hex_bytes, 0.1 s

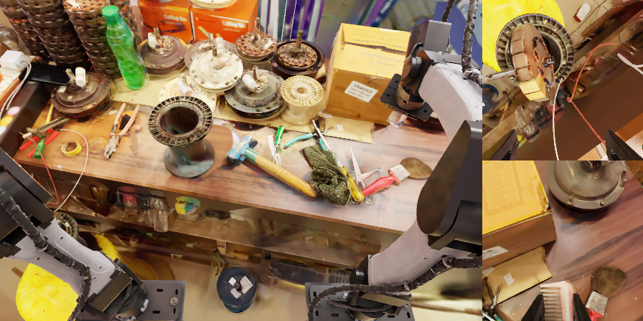R 379 522 495, 36 81 46, 80 -2 -60, 27. L -489 656 317, -20 97 14, -66 -24 72, 78. Camera 686, 0 84 55, 100 -1 0

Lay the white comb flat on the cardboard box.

8777BB7BD81C8107E3FFF7D583D7E67F28038932A6
